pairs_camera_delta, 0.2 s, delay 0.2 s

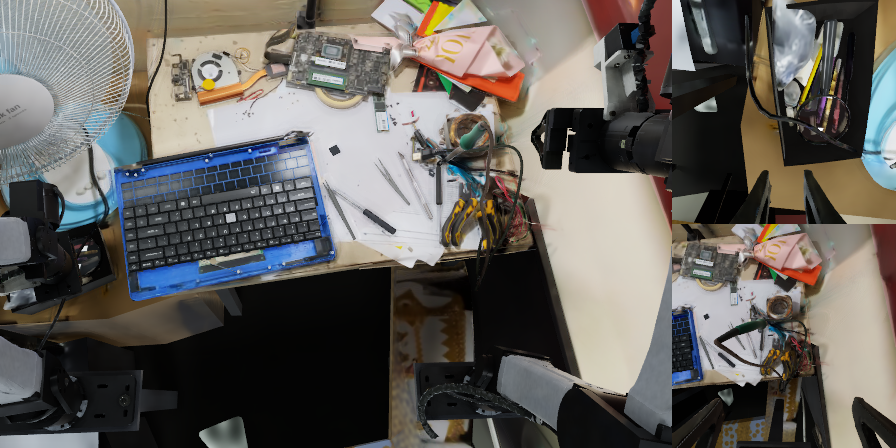R 281 -101 640, -11 -20 97, 99 -2 11, 93. L -458 87 929, -25 26 93, -32 -93 18, 26. Camera 875, 9 -30 -95

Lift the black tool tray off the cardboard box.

L: position x=-2 y=+15 z=+11 rotation rx=-1.1 ry=-0.1 rz=-5.5 grip=-1
